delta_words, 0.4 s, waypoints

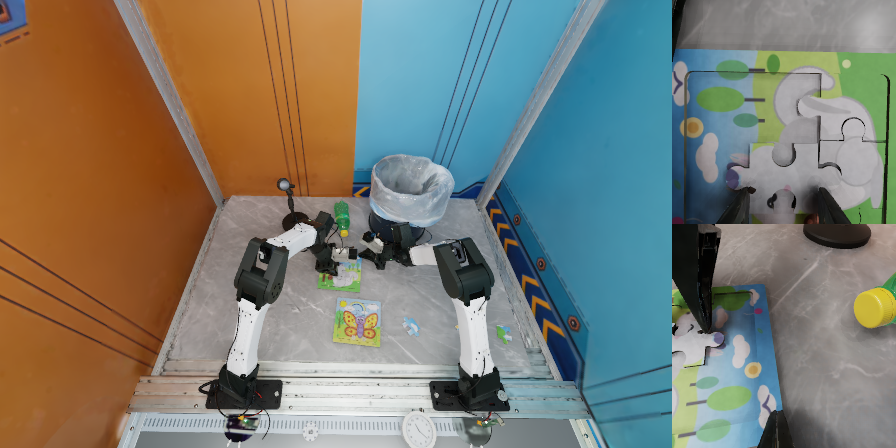R 92 880 573, -83 50 24, 27 -1 96, 0. L -6 878 514, 41 91 -5, -10 -1 -99, 40. Camera 897, 0 77 64, 100 1 0

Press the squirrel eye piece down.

R right 4 down 15 near 5 tipnear 3 cw 1 tipright 2 L left 1 up 24 tipaway 2 tipright 1 close 3
